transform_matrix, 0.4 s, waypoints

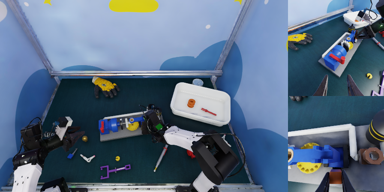R 337 -77 65, 61 29 -74, 16 -96 -24, 18. L 233 235 198, 65 -66 -38, -71 -70 -1, 32. Camera -125 -58 883, 64 -1 -77, -1 -100 0
right matrix: 0.779 0.164 0.605 0.337 -0.023 -0.957 0.290 -0.077 0.627 -0.240 -0.741 0.065; gripper: 0.018
left matrix: 0.260 -0.713 0.651 0.233 -0.272 -0.701 -0.660 0.235 0.927 -0.006 -0.376 0.198; gripper: 0.032

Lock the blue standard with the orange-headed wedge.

right matrix: 0.772 0.172 0.612 0.338 -0.022 -0.955 0.296 -0.075 0.635 -0.242 -0.733 0.064; gripper: 0.000
left matrix: 0.258 -0.713 0.652 0.233 -0.272 -0.701 -0.659 0.235 0.927 -0.007 -0.374 0.198; gripper: 0.033
